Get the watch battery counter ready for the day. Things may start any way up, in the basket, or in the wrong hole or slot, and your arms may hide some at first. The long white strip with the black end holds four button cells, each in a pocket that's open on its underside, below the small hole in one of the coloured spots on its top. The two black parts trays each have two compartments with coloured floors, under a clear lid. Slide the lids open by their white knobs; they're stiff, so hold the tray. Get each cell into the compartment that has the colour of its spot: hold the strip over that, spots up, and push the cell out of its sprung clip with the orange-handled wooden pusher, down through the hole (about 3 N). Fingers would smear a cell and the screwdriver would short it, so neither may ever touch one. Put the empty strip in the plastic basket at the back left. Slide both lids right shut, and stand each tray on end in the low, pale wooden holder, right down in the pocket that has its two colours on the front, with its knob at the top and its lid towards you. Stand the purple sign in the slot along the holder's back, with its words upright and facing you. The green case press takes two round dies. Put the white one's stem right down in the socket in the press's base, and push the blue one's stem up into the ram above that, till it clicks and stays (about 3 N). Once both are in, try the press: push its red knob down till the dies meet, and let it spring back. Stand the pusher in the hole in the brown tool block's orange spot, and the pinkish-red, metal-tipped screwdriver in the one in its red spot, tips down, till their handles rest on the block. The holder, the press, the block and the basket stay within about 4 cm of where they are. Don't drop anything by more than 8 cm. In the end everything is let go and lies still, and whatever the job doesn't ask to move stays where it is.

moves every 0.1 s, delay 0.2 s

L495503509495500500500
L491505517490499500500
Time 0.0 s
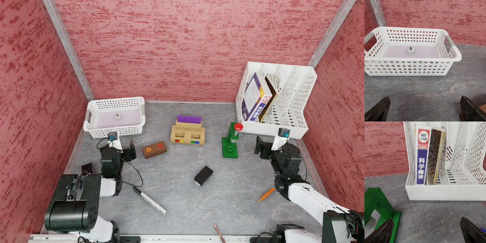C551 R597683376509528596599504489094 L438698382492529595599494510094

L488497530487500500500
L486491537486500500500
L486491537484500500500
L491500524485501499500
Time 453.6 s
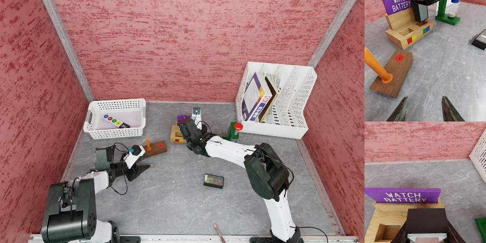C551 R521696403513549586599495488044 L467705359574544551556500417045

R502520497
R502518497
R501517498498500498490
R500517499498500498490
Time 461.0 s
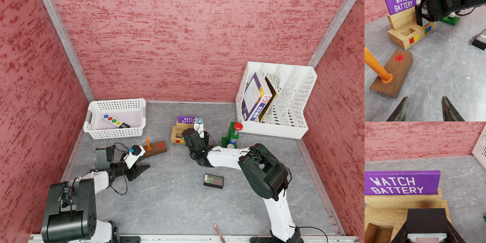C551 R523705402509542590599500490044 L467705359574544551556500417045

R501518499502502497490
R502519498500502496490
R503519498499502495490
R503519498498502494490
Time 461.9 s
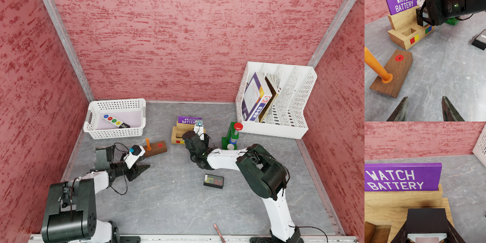C551 R523707401509541591599500490044 L467705359574544551556500417045

R506531495492502489490
R507534494491502488490
R508537494490502487490
R509539493490502487490
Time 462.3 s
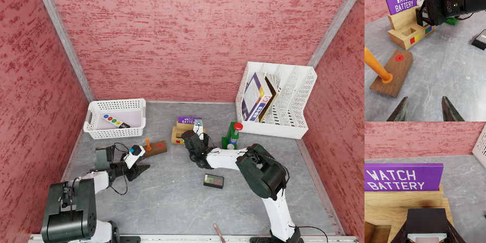C551 R523707401510542590599498490044 L467705359574544551556500417045

R509539493490502488490
R509539493491501489490
R510539493491501489490
R510539492491501489490
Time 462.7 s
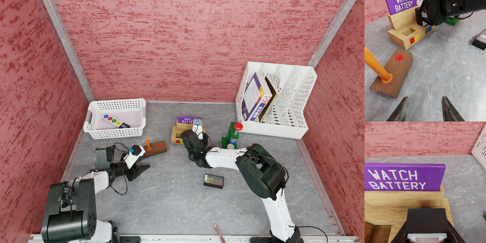C551 R523707401511543590599496489044 L467705359574544551556500417045

R509539492491501489490
R509539492491501489490
R510539492491501489490
R510539493491501489490
R510539493491501489490
R510539492491501489490
R509539492491501489490
R509539492491501489490
R510539493491501489490
R510539493491501489490
R509539492491501489490
R509539492491501489490
R509539492491501489490
R510539493491501489490
R510540493491501489490
R500500500500500500490
R500500500500500500490
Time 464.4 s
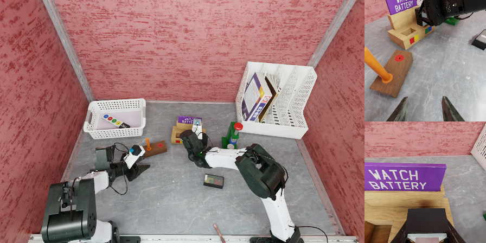C551 R522707401512542590599496489044 L467705359574544551556500417045

hold
hold
R500501500500500500526
R500502500500500500526
R500501500500500500523
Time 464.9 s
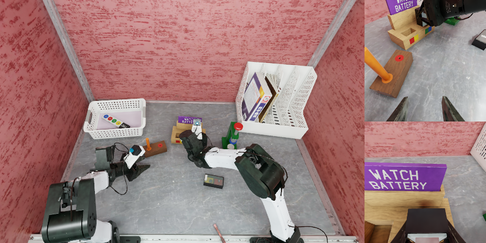C551 R522707401513542590599495488044 L467705359574544551556500417045

R496493505503500503500
R493488507505500505500
R493487508506500506500
R493480495507500507500
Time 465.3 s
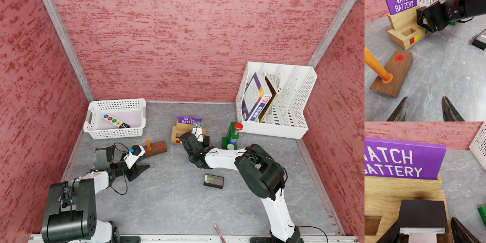C551 R525711399515547587599489489068 L467705359574544551556500417045

R494474481507500507500
R495469469506500506500
R492464463505500504500
R491464478507502506500
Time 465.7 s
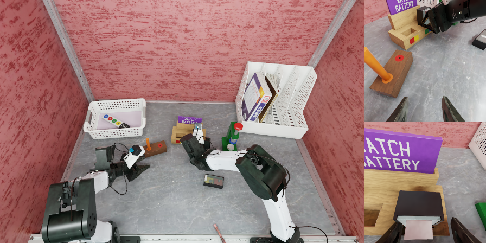C551 R525712394514548586599487491068 L467705359574544551556500417045

R497466481504501502500
R503472478500499497500
R507477472496496492500
R505477470494493490500
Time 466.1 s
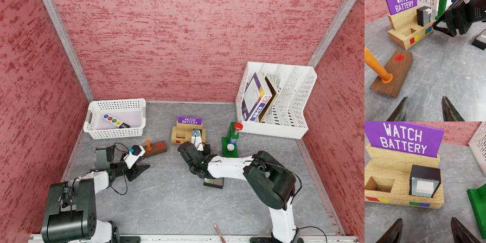C551 R524709383513552585598481496068 L467705359574544551556500417045

R502480472491491491500
R501484473488490491500
R500488475486488493500
R497489475484487494500
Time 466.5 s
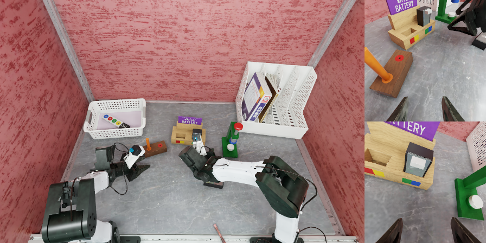C551 R529708372516560578594467506068 L467705359574544551556500417045

R493487479484486496500
R490485481484486497500
R487483485484485500500
R487482488483485501500
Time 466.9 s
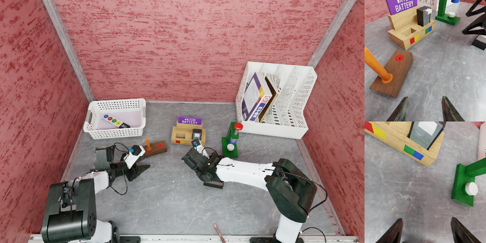C551 R533710363517574565587458525068 L467705359574544551556500417045

R488482489483484502500
R490482490483484502500
R491482489484483502500
R491481488484483501500
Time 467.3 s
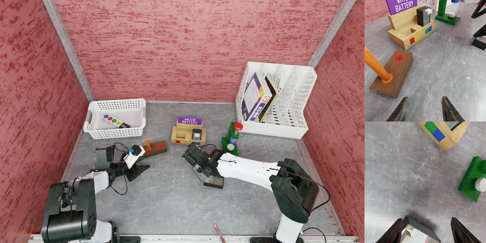C551 R533710356514586549579460547068 L467705359574544551556500417045

R490480489484482501500
R490480489485482501500
R491485490484481500500
R493490489484480498500
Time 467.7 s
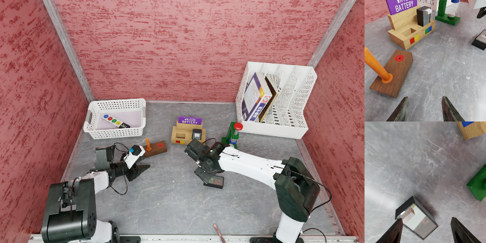C551 R534708350512594532568469566068 L467705359574544551556500417045

R493495491484480497500
R493498493484479496500
R495502495484479496500
R496503497485481496500
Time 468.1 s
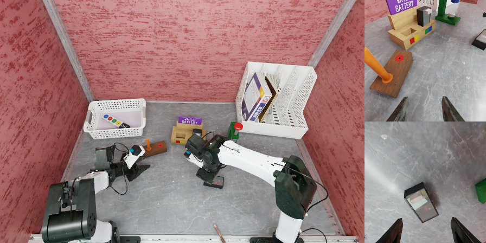C551 R534705345513598516553480583068 L467705359574544551556500417045

R496502499490486498500
R495503502492489499500
R494503505494491500500
R493504508495491501500
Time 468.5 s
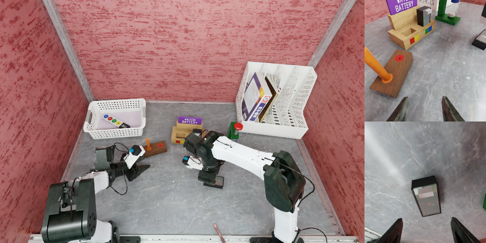C551 R536707342520598502536490593068 L467705359574544551556500417045

R493506508495492501500
R493506508496492501500
R491503508498495502500
R491500508500497503500
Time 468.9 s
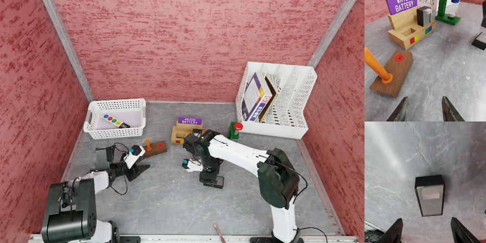C551 R537709342524597496528497596068 L467705359574544551556500417045

R490498508501499504500
R490498509502500504500
R490498509502500504500
R490499509503500504500
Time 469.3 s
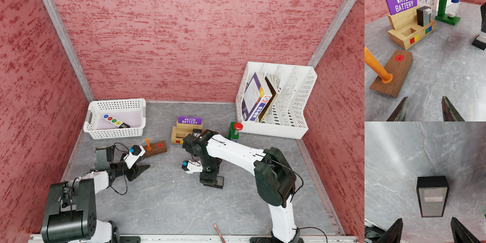C551 R538710341526596494524500597068 L467705359574544551556500417045

R490499509503500504500
R490499510503501504500
R490499510503501504500
R490499510503501504500
R490499510503501504500
R490499510503501504500
R491500508502501504500
R493501506502500503500
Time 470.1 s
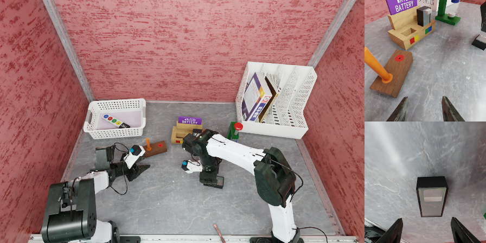C551 R537710342525597494524500597068 L467705359574544551556500417045

R495501504
R496501503
R496501503
R496501503
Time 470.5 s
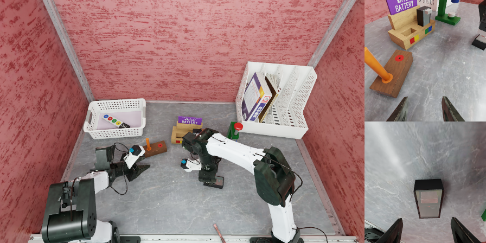C551 R536710343524597495524499597068 L467705359574544551556500417045

R496501503
R496501503
R496501503
R496501502
R497500501
R498500501
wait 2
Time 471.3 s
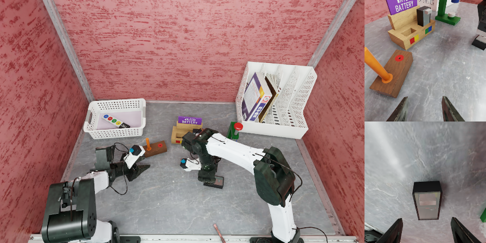C551 R536710344523597496524498597068 L467705359574544551556500417045

R499509502499499497500
R499517503499498495500
R500520503498497494500
R502518501499497493500
R501513501500497494500
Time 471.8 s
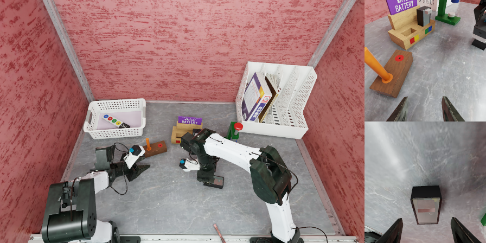C551 R535713344525597494524500597068 L467705359574544551556500417045

R500510502501498494500
R500506501501498495500
R501506501501498495500
R501505499501499495500
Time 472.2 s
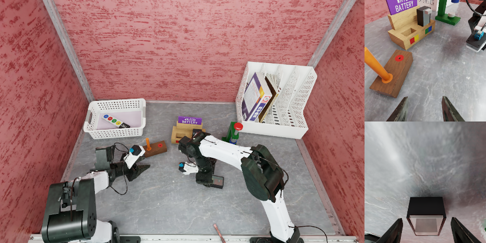C551 R535718345530595492523501597068 L467705359574544551556500417045

R501506499501499495500
R501507498501499494500
R502506498501500494500
R502503499501500495500
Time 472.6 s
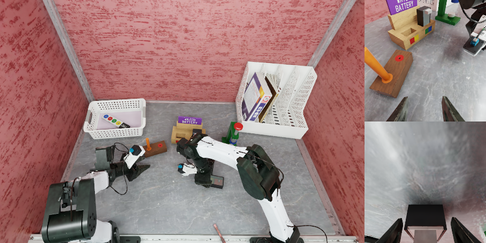C551 R535721345532594492521501598068 L467705359574544551556500417045

R503500499501501496500
R504498499502501497500
R504498498501501497500
R504498498501501497500
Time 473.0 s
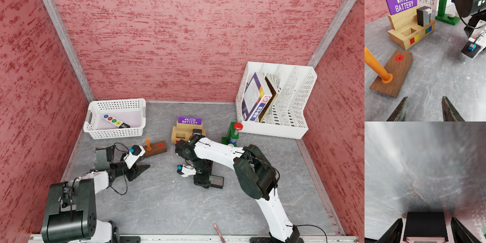C551 R534722345534594492521501598068 L467705359574544551556500417045

R504498497501501497500
R504498497501501497500
R504498498501501497500
R504498498501501497500
R504498498501501497500
R504498498501501497500
R504498497501500497500
R504498497501500497500
R504498497
R504498497
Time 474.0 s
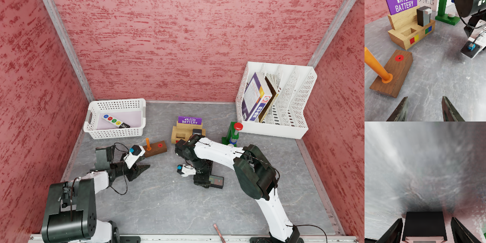C551 R534722345534594493521500598068 L467705359574544551556500417045

R504498497
R504498497
R504498497
R504498497
R503499497
R502499497
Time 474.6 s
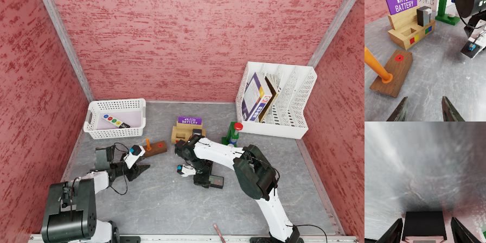C551 R534722345535593494521499598068 L467705359574544551556500417045

R502499497
R502499498
R502499498
R502500498
R502500498500500499460
R502499498500500500460
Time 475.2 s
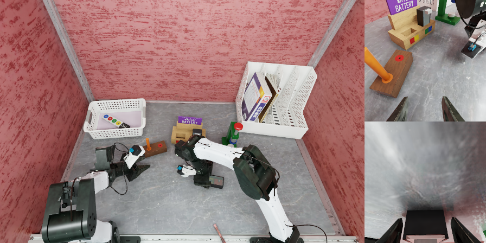C551 R535722345536593493521499598068 L467705359574544551556500417045

R502500498499500500460
R501499498499500500460
R501499499500500500460
R501499499500500500460
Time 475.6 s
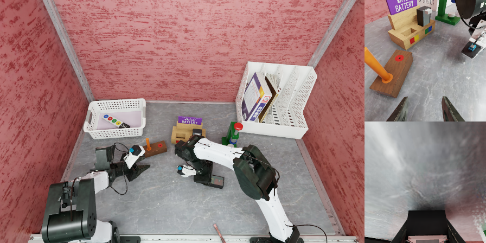C551 R535722345536593493521499598044 L467705359574544551556500417045

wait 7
R499482499501500505490
R497465499502500510490
R490456508507505515490
R483453517511509520490
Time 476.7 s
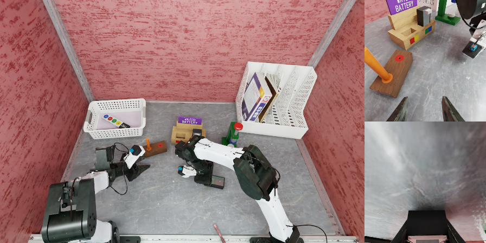C551 R536721344536593493521499598044 L467705359574544551556500417045

R481464525513514519490
R477475531516517517490
R471480535519519517490
R467478537521519517490
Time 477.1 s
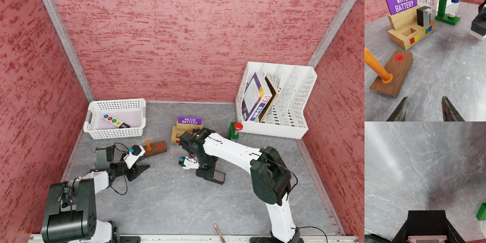C551 R534710347524597500529493595044 L467705359574544551556500417045

R463473540524519518490
R460468542527518518490
R459466544529518518490
R458465544529517518490
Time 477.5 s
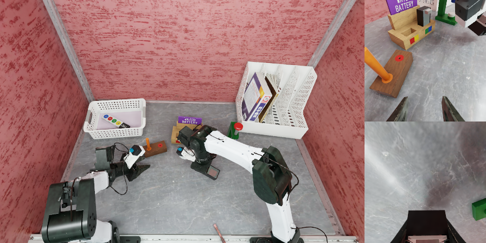C551 R528708354515598511546483587044 L467705359574544551556500417045

R460463547530517519490
R462462549530517519490
R465465550529518519490
R464465551529519519490
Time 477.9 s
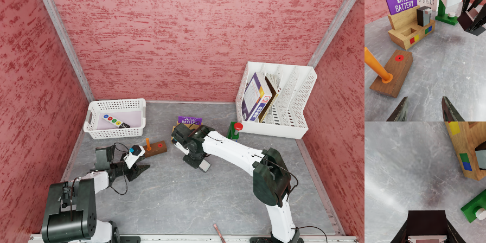C551 R519704362508595530561471574044 L467705359574544551556500417045

R464468552528520520490
R464474552527520520490
R467480552525520519490
R470482552525520519490
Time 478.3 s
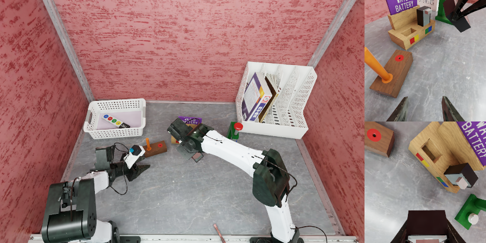C551 R512696373503587549576466556044 L467705359574544551556500417045

R473479551527520519490
R476476549529519519490
R479474547530519520490
R481473546530518521490
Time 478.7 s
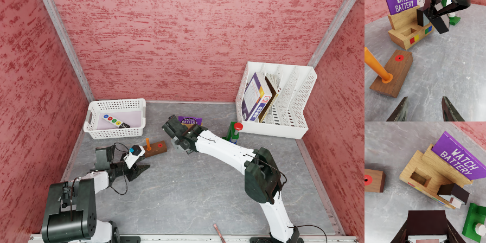C551 R507696384504577563587467535044 L467705359574544551556500417045

R485475543529518522490
R490479540528519522490
R496489535526519522490
R499495531524518522490
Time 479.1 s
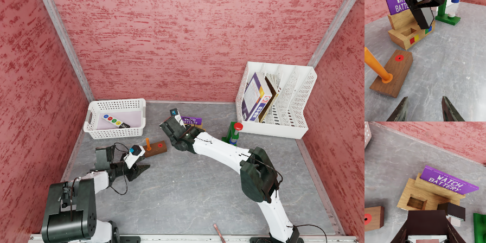C551 R504692393505563578595474515044 L467705359574544551556500417045

R500495526521515519490
R496494523515512515490
R494491521510509512490
R494492520507507509490
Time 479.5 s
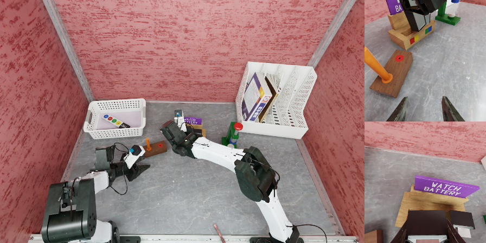C551 R505695398509552585599484499044 L467705359574544551556500417045

R494491519505506508490
R496493518503506506490
R497496517502506505490
R498497515502505505490
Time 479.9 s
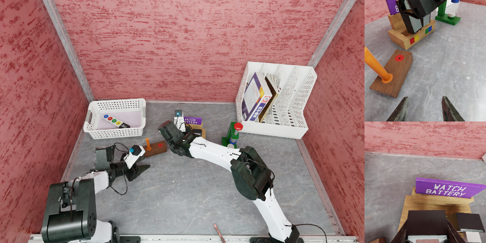C551 R504696400511552585599488495044 L467705359574544551556500417045

R498496513503504504490
R498494512504504505490
R496492513505503505490
R496490514506503506490
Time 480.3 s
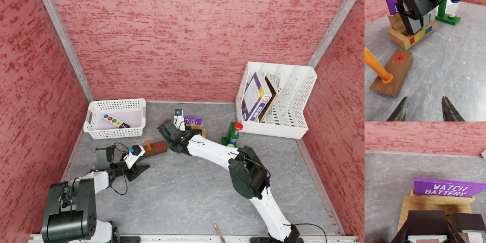C551 R504698400513554583599488492044 L467705359574544551556500417045

R496490514506502505490
R495490514506502505490
R495490514506502505490
R495490514506502505490
R495490514506502506490
R495490514506502506490
R496491513506502505490
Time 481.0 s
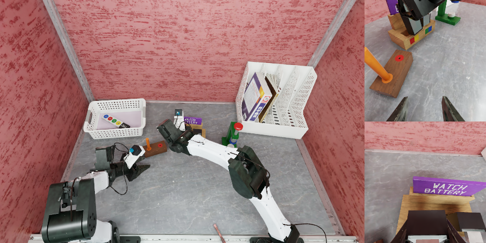C551 R504698401514555583599488492044 L467705359574544551556500417045

R496491511506502505490
R495491511506502505490
R495490511506502505490
R495491511506502505490
R495491510506502505490
R495490510506502505490
R496490510506502505490
R496490510506502505490
R496491510506502505490
R495491510506502504490
R496491510505502504490
R496491510505502504490
R496491510505502504490
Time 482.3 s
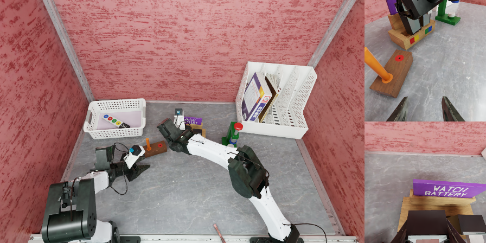C551 R504698401514554583599489491044 L467705359574544551556500417045

R497491509505502504490
R497492509505501504490
R498493508505501504490
R497493508505501504490
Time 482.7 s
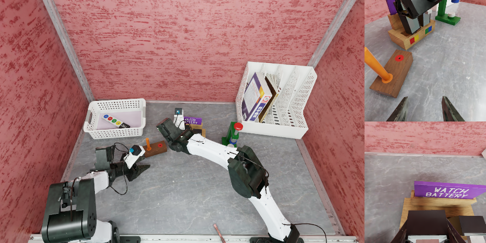C551 R504697402513554583599489491044 L467705359574544551556500417045

R498493508505502503490
R498493508504502503490
R498493508504502503490
R498493508504501503490
R498493508505501503490
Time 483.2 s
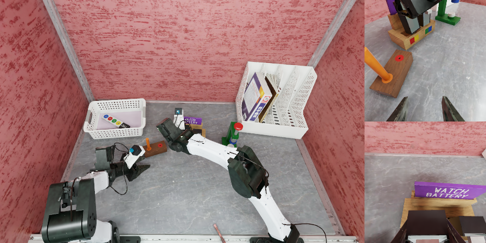C551 R503697402513554583599490491044 L467705359574544551556500417045

R498493508505501503490
R497494509505501503490
R497495509505502503490
R497496509504502503490
R497497509504502503490
R497497509505502504490
R497496509505502504490
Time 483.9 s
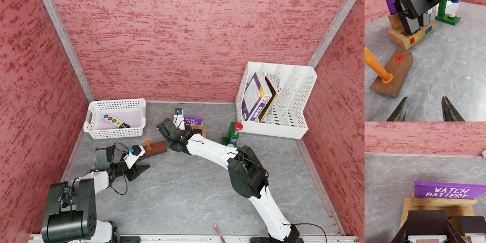C551 R503698402513554583599489491044 L467705359574544551556500417045

R497496509505502504490
R497497509505502504490
R497498509505502504490
R497499509505502504490
R497500509505502504490
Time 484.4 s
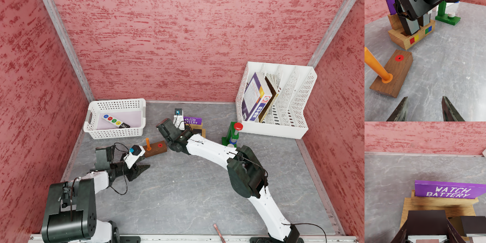C551 R503698402513554583599490491044 L467705359574544551556500417045

R498501509504502504490
R498501509504502503490
R498501508504501503490
R498500508504501503490
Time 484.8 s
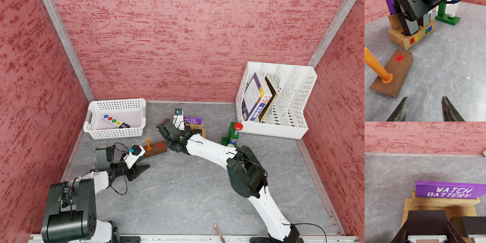C551 R503699402513554583599490491044 L467705359574544551556500417045

R499500508504501503490
R499500508504501503490
R499500508504501503490
R499500507503501502490
R499500507503501502490
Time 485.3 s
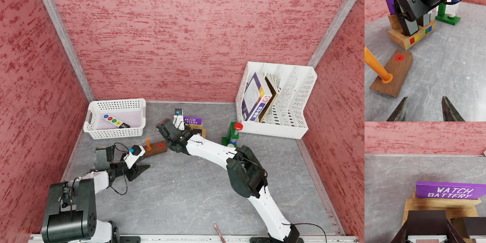C551 R503699403513553584599491490044 L467705359574544551556500417045

R499500507503501502490
R499500507503501502490
R499500507503501502490
R499500507503501502490
R499500506503501502490
R499500505
R500500503
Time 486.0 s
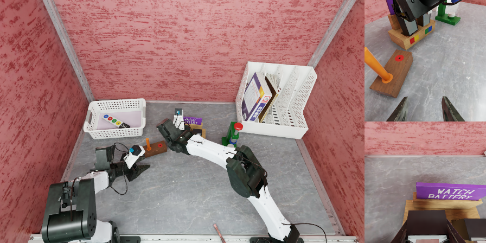C551 R503699403513552584599492490044 L467705359574544551556500417045

R500499502
hold
hold
hold
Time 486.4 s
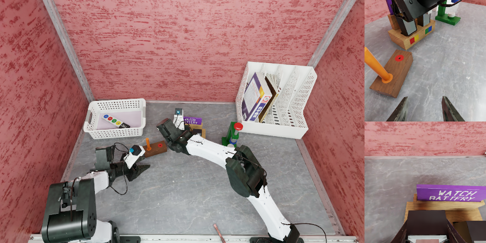C551 R502699404512552585599493490044 L467705359574544551556500417045

hold
hold
hold
hold
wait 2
